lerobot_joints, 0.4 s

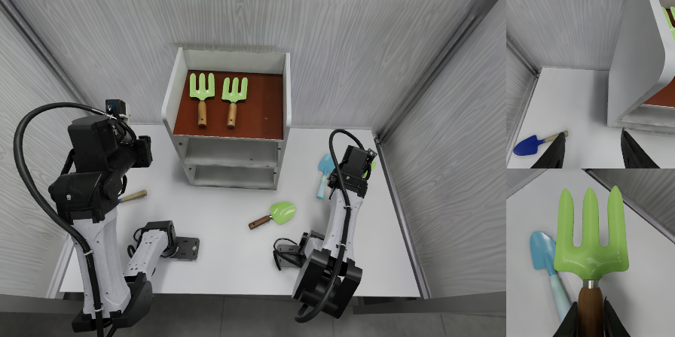R joints -20 53 39 -39 12 17, 229 -347 138, 48 -39 -79, -65 -76 -1, 21. L joints 8 44 84 -76 2 1, 172 252 369, 81 10 -58, 12 -99 0, 49. Camera -183 -45 904, 49 2 -87, 7 -100 2
{"right_j1.pos": -19.7, "right_j2.pos": 53.2, "right_j3.pos": 38.6, "right_j4.pos": -39.3, "right_j5.pos": 12.1, "right_j6.pos": 17.2, "right_grip.pos": 23, "left_j1.pos": 8.4, "left_j2.pos": 44.1, "left_j3.pos": 84.3, "left_j4.pos": -76.3, "left_j5.pos": 1.8, "left_j6.pos": 1.4, "left_grip.pos": 53}

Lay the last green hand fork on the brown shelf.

{"right_j1.pos": -6.7, "right_j2.pos": 53.1, "right_j3.pos": 60.2, "right_j4.pos": -56.9, "right_j5.pos": 14.3, "right_j6.pos": 20.2, "right_grip.pos": 0, "left_j1.pos": 8.6, "left_j2.pos": 44.1, "left_j3.pos": 84.5, "left_j4.pos": -76.3, "left_j5.pos": 1.9, "left_j6.pos": 1.5, "left_grip.pos": 55}
